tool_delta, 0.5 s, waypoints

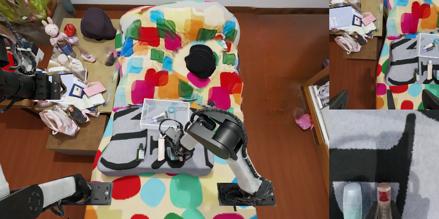R 86 939 239, -1 99 14, 100 0 7, 14. L -349 471 306, 0 88 48, 100 -1 0, 94. Camera 964, 1 89 45, 100 -1 0

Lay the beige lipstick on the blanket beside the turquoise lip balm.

R501507504497504503496 L500500500500500500500
